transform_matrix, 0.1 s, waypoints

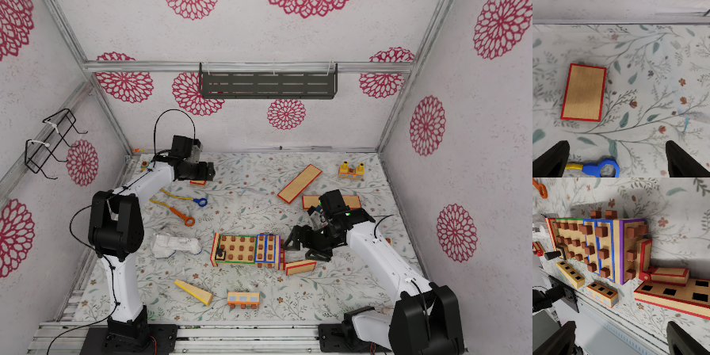R 207 -149 136, 5 60 -80, -5 -80 -60, 84. L 533 188 111, 57 -18 -80, -13 -98 13, 87. Camera -130 -65 890, 63 1 -77, 0 -100 -1
right matrix: 0.998 -0.051 0.045 0.207 -0.068 -0.796 0.601 -0.149 0.005 -0.603 -0.798 0.136; gripper: 0.084
left matrix: 0.814 -0.130 0.566 0.533 -0.031 -0.983 -0.181 0.188 0.579 0.130 -0.805 0.111; gripper: 0.087

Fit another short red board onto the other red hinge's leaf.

right matrix: 0.998 -0.054 0.043 0.207 -0.069 -0.789 0.610 -0.149 0.001 -0.612 -0.791 0.136; gripper: 0.083
left matrix: 0.831 -0.172 0.529 0.557 -0.118 -0.984 -0.135 0.210 0.544 0.050 -0.838 0.079
